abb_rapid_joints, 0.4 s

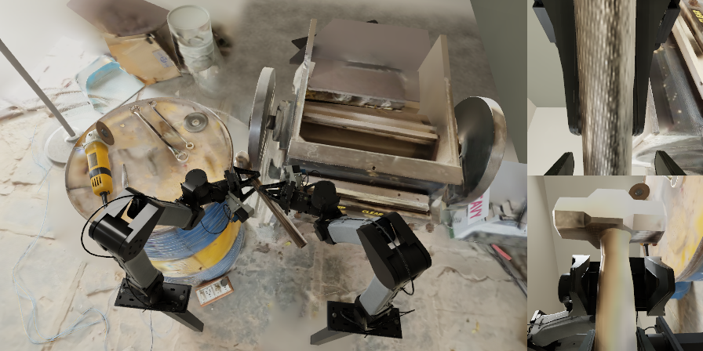R joints 32 99 36 61 -45 89, 289 18 185, 21 98 -2, -1 -2 -100, 27. L joints -24 97 31 64 41 89, 326 41 179, 42 -91 -2, -4 0 -100, 61. Camera -148 -12 988, 52 3 -85, 10 -99 2
T_ROB_R: MoveAbsJ [32.5,99.2,36.4,61.2,-45.4,89.2], vmax, fine, tool0;
T_ROB_R: g_MoveTo 27.5;
T_ROB_L: MoveAbsJ [-24.4,96.8,31.0,64.4,40.6,89.0], vmax, fine, tool0;
T_ROB_L: g_MoveTo 60.9;

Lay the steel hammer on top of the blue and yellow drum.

T_ROB_R: MoveAbsJ [32.5,99.2,36.4,61.3,-45.4,89.2], vmax, fine, tool0;
T_ROB_R: g_MoveTo 0.0;
T_ROB_L: MoveAbsJ [-24.1,95.6,30.9,63.5,40.9,88.8], vmax, fine, tool0;
T_ROB_L: g_MoveTo 13.4;
